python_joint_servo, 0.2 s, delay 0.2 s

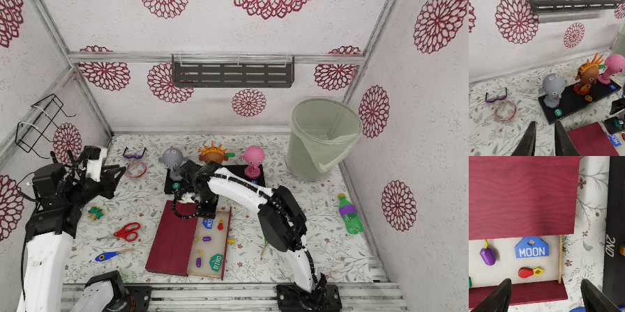R joints 50 120 103 -67 0 -31, 278 27 96, 10 7 -99, 99 -14 8, 71. L joints 15 51 52 -27 36 15, 297 285 306, 86 -37 -34, -39 -92 1, 18. Camera -134 -58 887, 64 -1 -77, -1 -100 1
right.servo_j([0.873, 2.103, 1.800, -1.175, 0.002, -0.544])
right.gripper.move(0.071)
left.servo_j([0.269, 0.881, 0.914, -0.473, 0.623, 0.255])
left.gripper.move(0.018)

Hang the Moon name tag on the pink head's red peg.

right.servo_j([0.895, 2.188, 1.851, -1.258, -0.021, -0.552])
right.gripper.move(0.070)
